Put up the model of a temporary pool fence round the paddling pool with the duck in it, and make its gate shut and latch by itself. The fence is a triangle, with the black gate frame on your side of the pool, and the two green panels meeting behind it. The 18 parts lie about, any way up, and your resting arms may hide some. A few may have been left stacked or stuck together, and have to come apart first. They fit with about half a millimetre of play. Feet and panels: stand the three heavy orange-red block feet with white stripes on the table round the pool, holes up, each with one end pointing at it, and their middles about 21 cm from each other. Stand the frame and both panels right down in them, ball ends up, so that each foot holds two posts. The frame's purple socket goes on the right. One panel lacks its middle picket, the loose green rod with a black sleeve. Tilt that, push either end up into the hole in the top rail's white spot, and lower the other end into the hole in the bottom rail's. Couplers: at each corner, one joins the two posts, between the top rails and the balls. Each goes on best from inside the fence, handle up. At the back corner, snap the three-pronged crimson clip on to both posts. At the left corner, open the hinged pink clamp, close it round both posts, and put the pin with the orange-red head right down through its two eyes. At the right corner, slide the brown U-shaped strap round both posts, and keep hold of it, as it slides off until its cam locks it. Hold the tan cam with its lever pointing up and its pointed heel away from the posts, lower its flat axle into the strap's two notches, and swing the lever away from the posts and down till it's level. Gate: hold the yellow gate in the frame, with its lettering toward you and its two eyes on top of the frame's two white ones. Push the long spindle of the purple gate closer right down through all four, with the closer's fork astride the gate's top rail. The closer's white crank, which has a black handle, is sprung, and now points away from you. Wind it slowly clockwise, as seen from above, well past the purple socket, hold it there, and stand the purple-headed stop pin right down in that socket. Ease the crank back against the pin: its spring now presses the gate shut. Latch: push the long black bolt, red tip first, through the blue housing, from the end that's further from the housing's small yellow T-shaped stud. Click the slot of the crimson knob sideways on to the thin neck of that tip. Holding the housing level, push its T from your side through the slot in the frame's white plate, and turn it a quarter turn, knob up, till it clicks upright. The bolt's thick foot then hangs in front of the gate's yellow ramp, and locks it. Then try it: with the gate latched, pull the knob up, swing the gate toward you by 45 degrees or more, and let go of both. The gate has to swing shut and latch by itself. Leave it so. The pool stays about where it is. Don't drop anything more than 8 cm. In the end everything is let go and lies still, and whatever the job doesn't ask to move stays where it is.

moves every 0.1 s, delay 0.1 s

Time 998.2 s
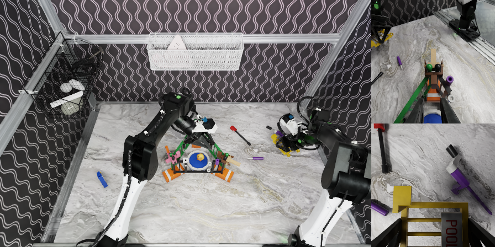C551 R600703392470584545587505549081 L524679367576550458451502413023

R422447496515472503490
R424447488515472501490
R424448482516471500490
R427450471516471497490
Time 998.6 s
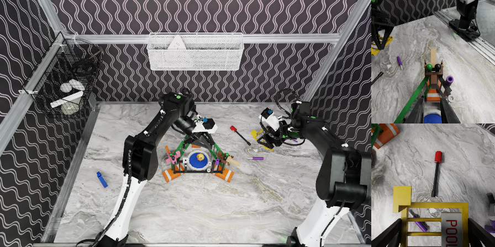C551 R575690390455578543569500573081 L524679367576550458451502413023

R431454463516471496490
R437458451517471494490
R441462444517471493490
R447465436519470493490
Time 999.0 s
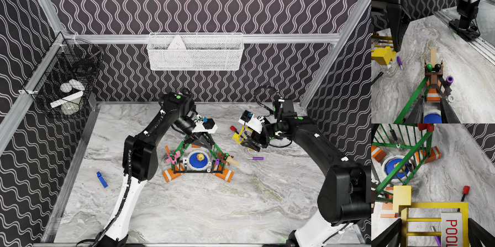C551 R552678377444574539542485589081 L524679367576550458451502413023

R452467433520470492490
R459473428521469492490
R464477425522469492490
R469498426517468492490
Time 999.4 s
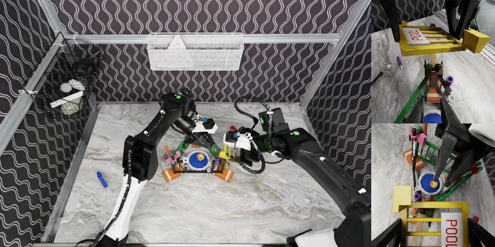C551 R535668353435570531508466594081 L524679367576550458451502413023

R471517430511468491490
R478547446500472487490
R483567459493476484490
R490579472489481482490
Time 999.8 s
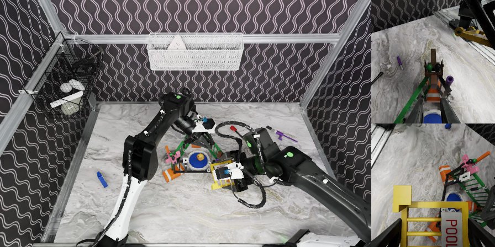C551 R525678333435576509473466590081 L524679367576550458451502413023

R493582477487484482490
R497578480489487485490
R499574481491489487490
R505558483493492491490
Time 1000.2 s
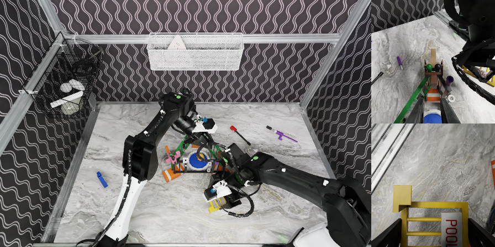C551 R523706324452586483455493589081 L524679367576550458451502413023

R508542486495495493490
R506520494500497497490
R503507498
R501502500503499500490
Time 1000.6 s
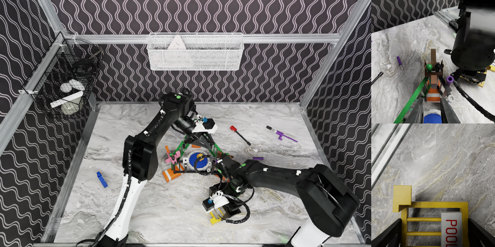C551 R525716320458588476452501588081 L524679367576550458451502413023

R502502499
R503502498
R504502497
R503501498
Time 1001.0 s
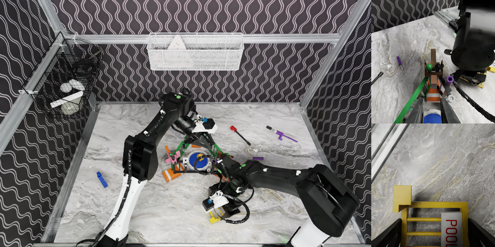C551 R525717320458588477452500588081 L524679367576550458451502413023

hold
R500497501
R500497501
R500498500
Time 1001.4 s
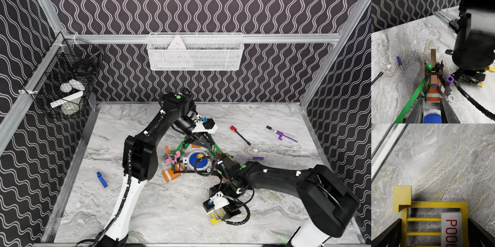C551 R525717320458588478452499587081 L524679367576550458451502413023

R500499500
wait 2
R499503501
R499505502
R498507503500500501490
R500509501
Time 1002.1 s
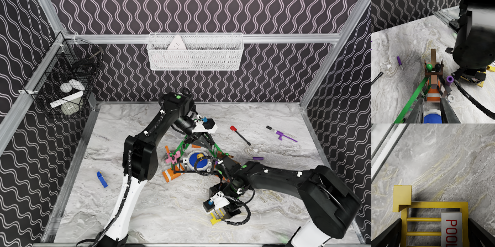C551 R525717321458588479451498587081 L524679367576550458451502413023

R502512500
R503513498497500498490
R502511499497501498490
R501508500
